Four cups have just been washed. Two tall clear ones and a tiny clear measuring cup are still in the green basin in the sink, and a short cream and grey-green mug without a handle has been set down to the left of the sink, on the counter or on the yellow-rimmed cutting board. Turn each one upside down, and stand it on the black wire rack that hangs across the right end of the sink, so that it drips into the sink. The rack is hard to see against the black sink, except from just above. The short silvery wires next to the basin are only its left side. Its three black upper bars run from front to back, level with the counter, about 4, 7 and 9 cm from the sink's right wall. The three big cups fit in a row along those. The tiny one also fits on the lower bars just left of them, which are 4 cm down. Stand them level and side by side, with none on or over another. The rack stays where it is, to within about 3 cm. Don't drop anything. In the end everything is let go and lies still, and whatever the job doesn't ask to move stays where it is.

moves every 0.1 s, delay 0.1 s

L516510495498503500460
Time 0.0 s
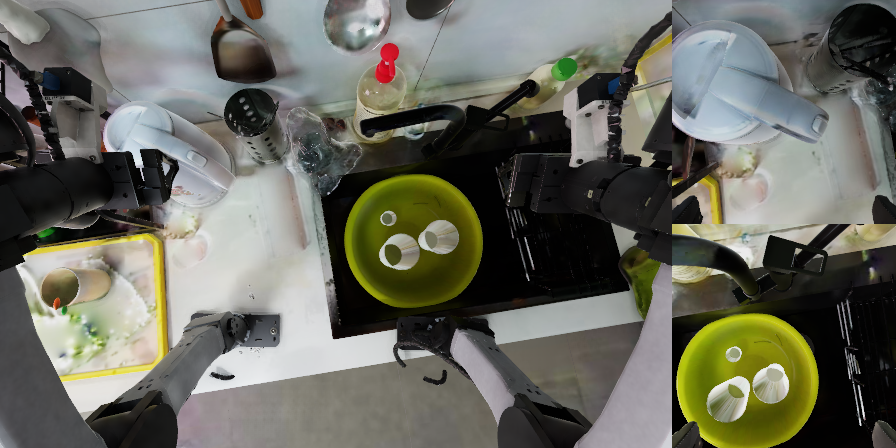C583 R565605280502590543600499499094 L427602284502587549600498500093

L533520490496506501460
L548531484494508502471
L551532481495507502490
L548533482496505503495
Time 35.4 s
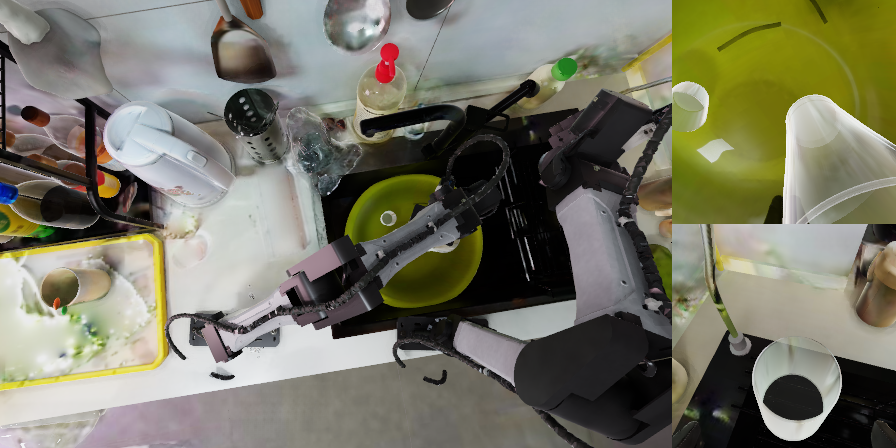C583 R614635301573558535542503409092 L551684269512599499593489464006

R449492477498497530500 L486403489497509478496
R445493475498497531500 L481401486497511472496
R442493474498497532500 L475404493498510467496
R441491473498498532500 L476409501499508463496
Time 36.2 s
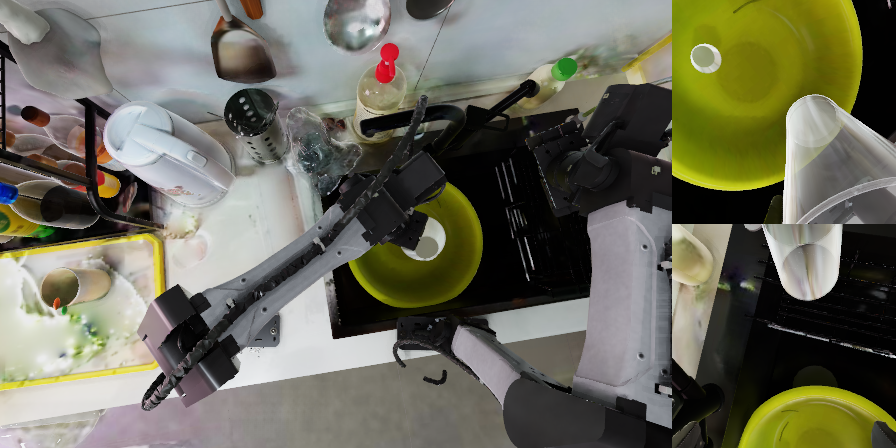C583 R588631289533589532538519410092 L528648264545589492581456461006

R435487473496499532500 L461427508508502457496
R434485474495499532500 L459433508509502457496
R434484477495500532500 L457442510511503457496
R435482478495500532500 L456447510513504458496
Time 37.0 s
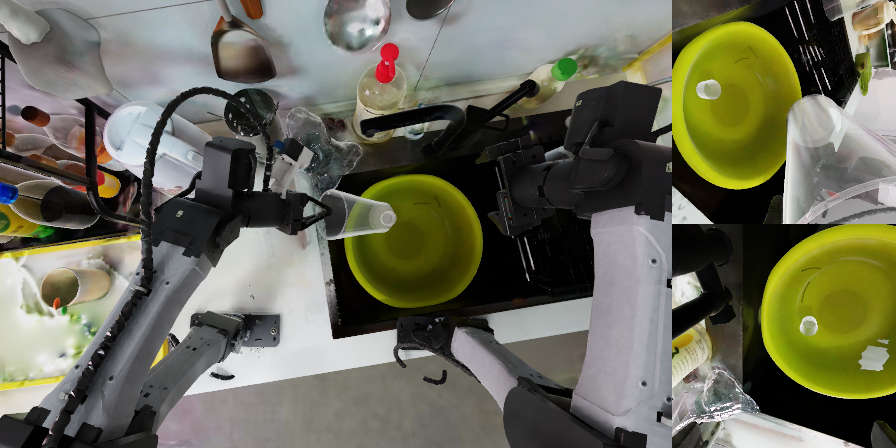C583 R556627280481596522527527407092 L491633273584553509553421470006

R439473484495500533500 L488458498519509473496
R440472484495501533500 L491460496518508476496
R442469484494501533500 L497462494516508480496
R443466484494500534500 L502464492514508483496
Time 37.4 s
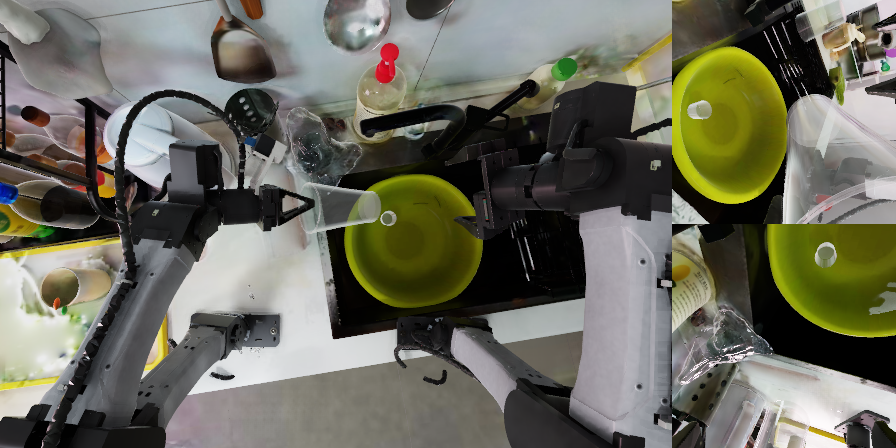C583 R541622278456588518520529406092 L485630276591540513542416465006

R448466483493500532500 L504466491513508485496
R453466483493500530500 L504468491512507487496
R461468484494500526500 L503469491511507488496
R467470484494500523500 L503470492511506488496
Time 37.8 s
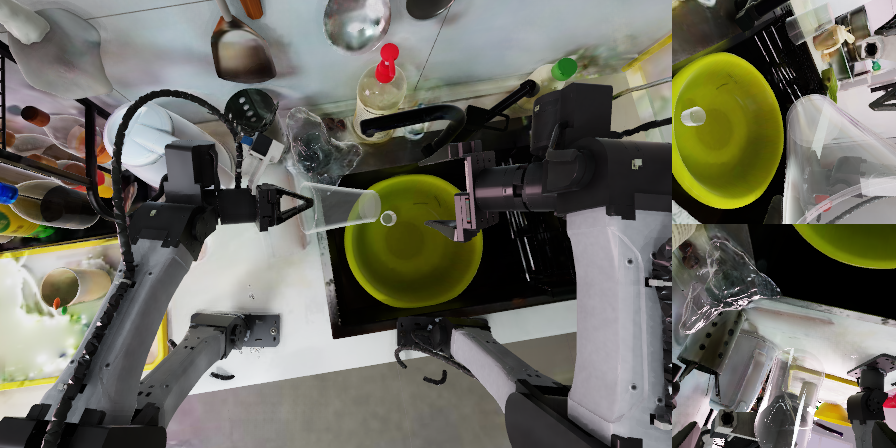C583 R528617276436576513513528405092 L485629276592537512539416462006

R473473485495499520500 L503470492510506488496
R476475485495499518500 L503470492510506488496
R481479486496499514500 L503470492510506488496
R486482486496499511500 L503470492510506488496
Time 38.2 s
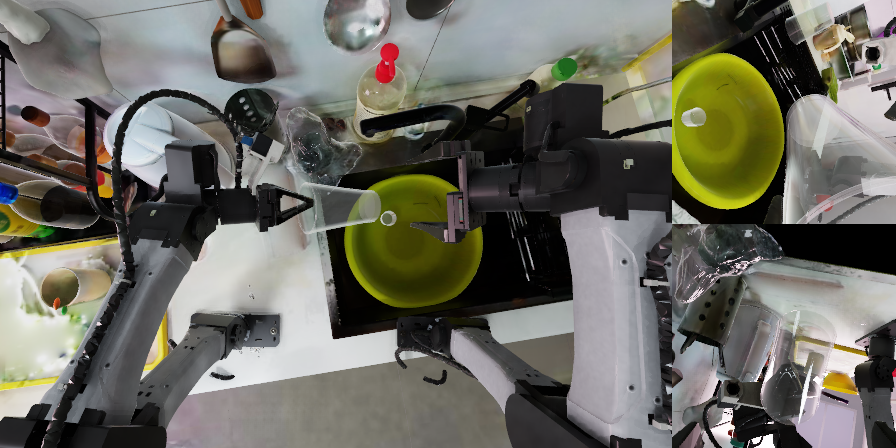C583 R523613275427567511509526404092 L485629276592537512539416462006

R489485487497499509500 L503470492510506488496
R491486487497500507500 L503470492510506488496
R492487488497500507500 L503472492509506489496
R492487488498499507500 L503478492507505490496
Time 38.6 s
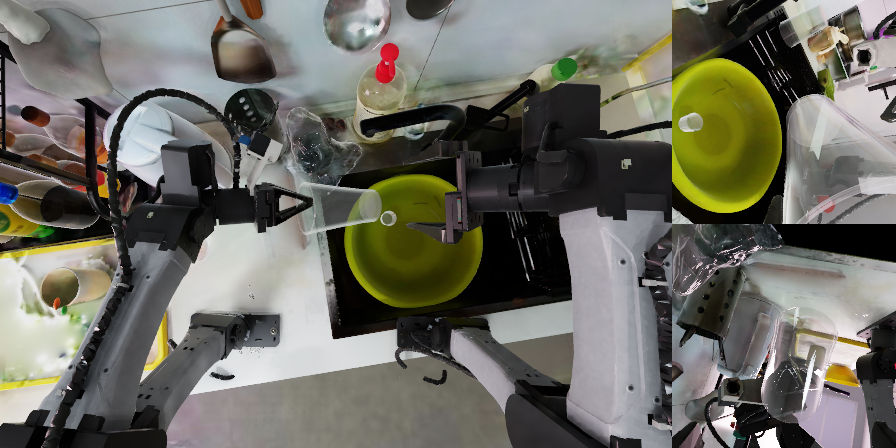C583 R522612274425565510509525404092 L485626276593534513536417457006

R492487488498499507500 L503485494503504492496
R492487488498499506500 L503490495501503494496
R492487488498499506500 L502492495500503495496
R492487488498499506500 L502493495499503495496
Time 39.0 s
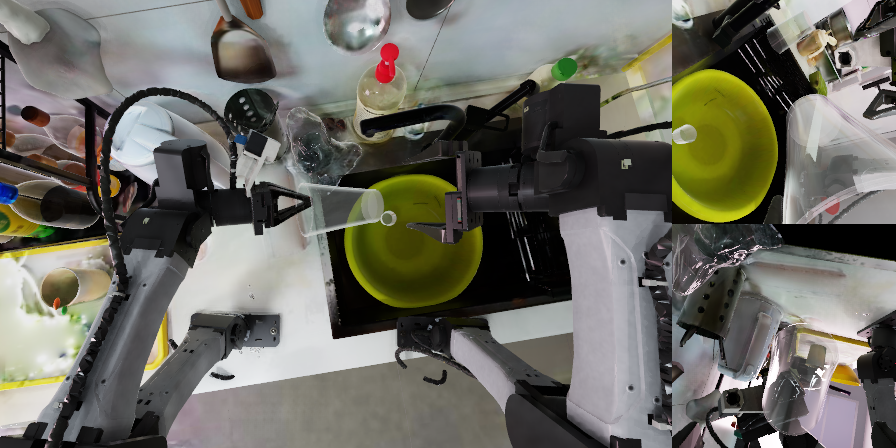C583 R521612274425565510508525404092 L485623275594530513533418453006

R492487488498499506500 L502493495499503495496
R492487488498499506500 L502493495499503495496
R492487488498499506500 L502493495499503495496
R493488489498499506500 L502493495499503495496
R496490492499500504500 L502493495499503495496
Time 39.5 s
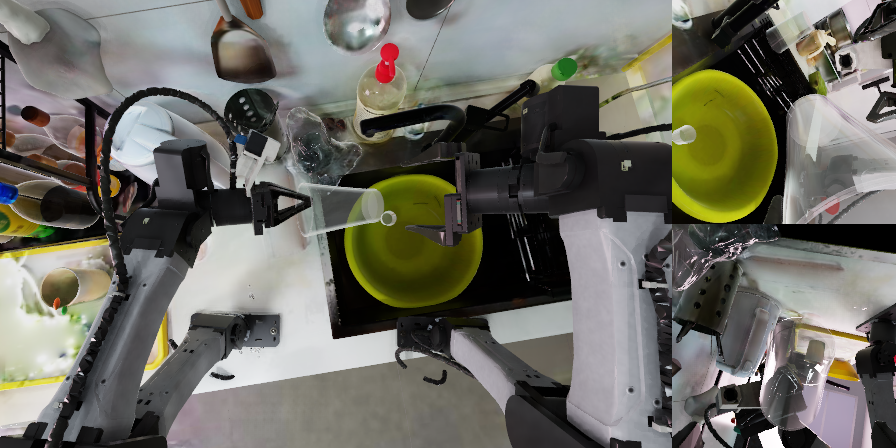C583 R520611273423563509508524403092 L485623275595530513532418452006

R498494496 L502494496499502496496
R499496498 L501496497499501497496
R499497499 L500498498
R500497499 L500498499
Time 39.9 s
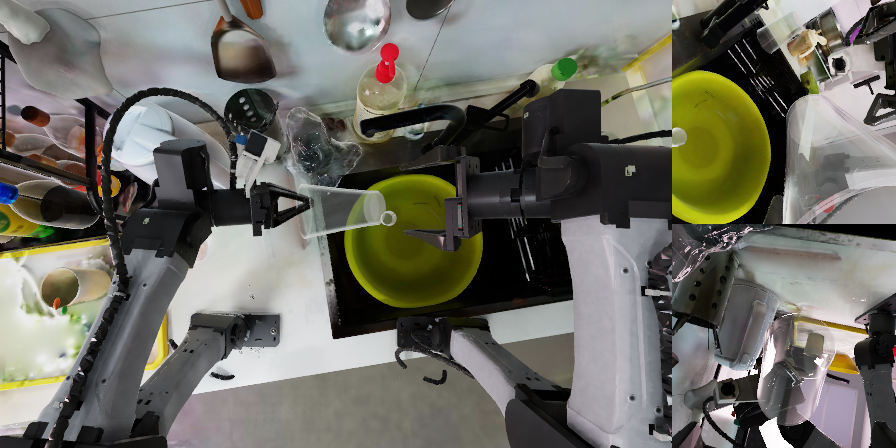C583 R520610271422562508508523403092 L486622274596526511528417452006

R500497500
R500497500
R500497500
R500497500
R500497500
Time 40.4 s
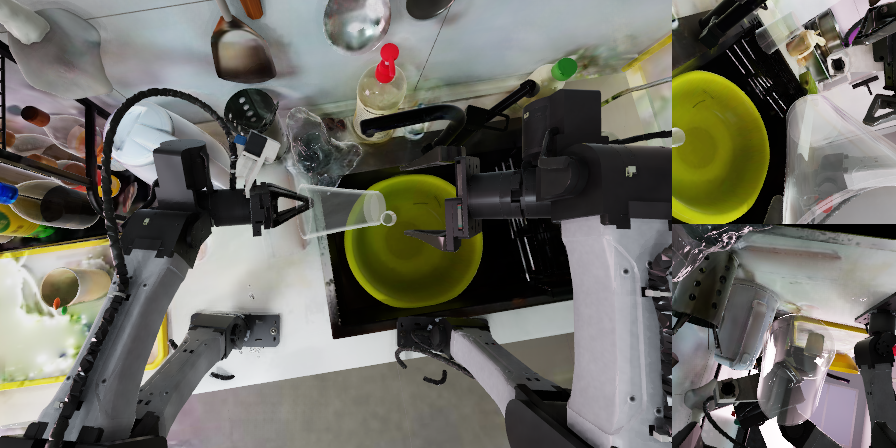C583 R520610271422562508508523403092 L486622274596526511528417452006

R500498500
R500498500
hold
hold
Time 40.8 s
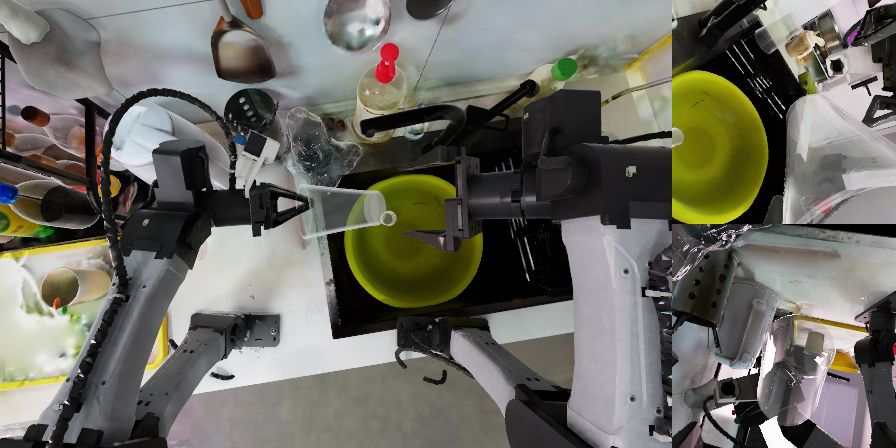C583 R520609271421561508508523403092 L486621274596526511528417452006

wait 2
R494503498501502500500
R488508496500503499500
R483514495499504500500
R481519497497506500500
R482523504497506500500
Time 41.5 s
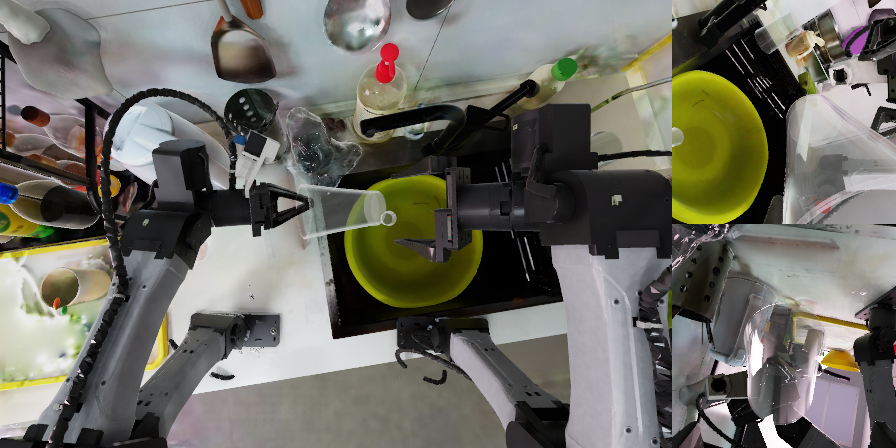C583 R515610267421560509507523403092 L486621274596526511528417452006

R481524510498506499500
R489519513500505498500
R491518515501504497500
R492517515502504497500
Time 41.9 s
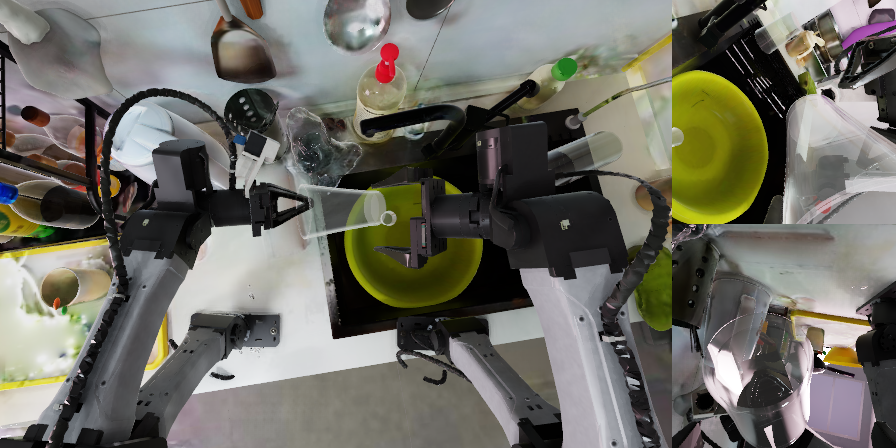C583 R509614266420559508504519402092 L486621274596526511528417452006

R493517511501503497500
R493517510501503497500
R494515510502503497500
R495515509502502497500
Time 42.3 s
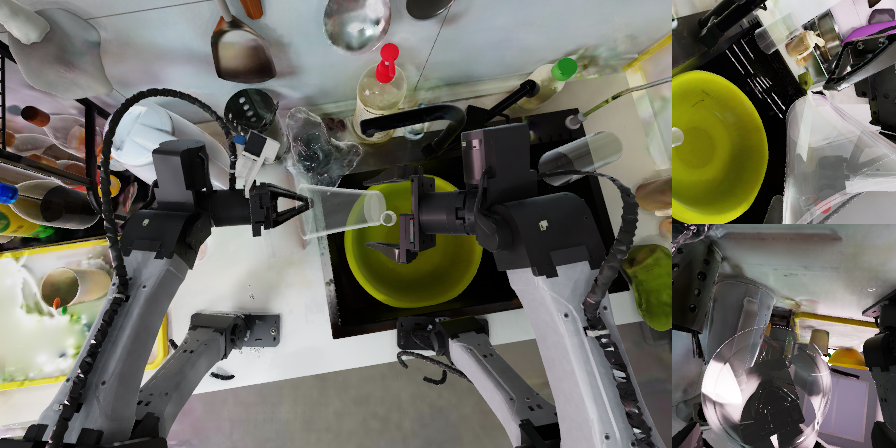C583 R506617268420559509503519402092 L486621274596526511528417452006

R496514508502502497500
R496514508502502497500
R496514508502502496500
R496514507502502496500
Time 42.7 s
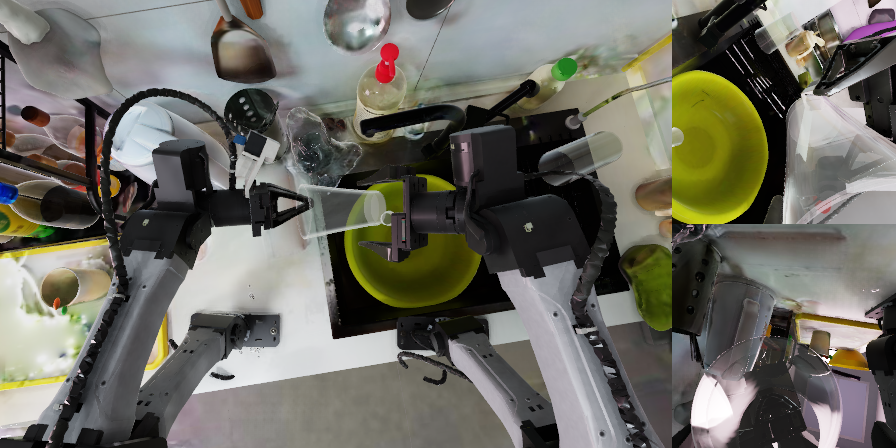C583 R504618268420559509503519402092 L486621274596526511528417452006

R496514508502502497500
R498513507501502497500
R500511507501502497500
R502510507502502497460
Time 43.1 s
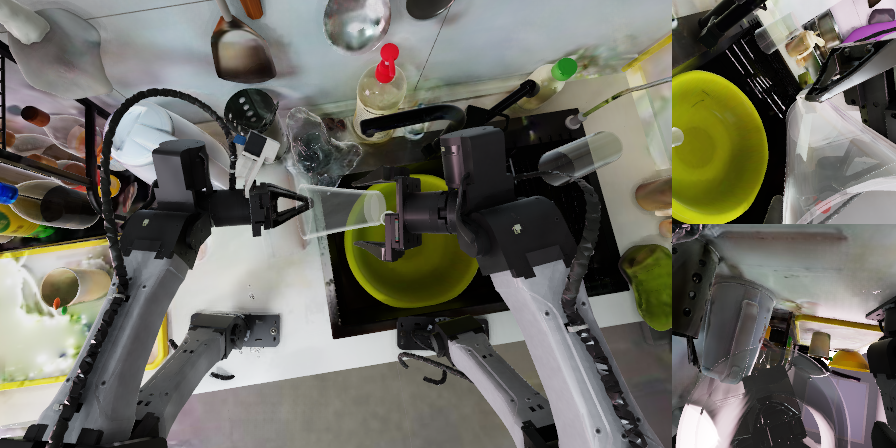C583 R502620268420559509503519402092 L486621274596526511528417452006

R502510506502502497460
R502511506501502497460
R502512502499501497460
R502511502499501497460
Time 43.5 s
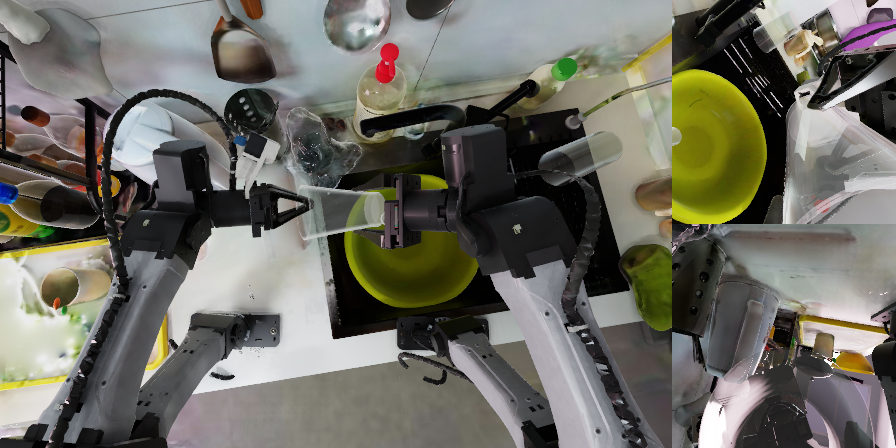C583 R502619270420559511502521402064 L486621274596525510527416453006

R502511502499501497460
R502511502499501497490
R502511502499501497490
R502511502499501497490
R502511501499501497490
R502511501499501497490
R502510501499501497490
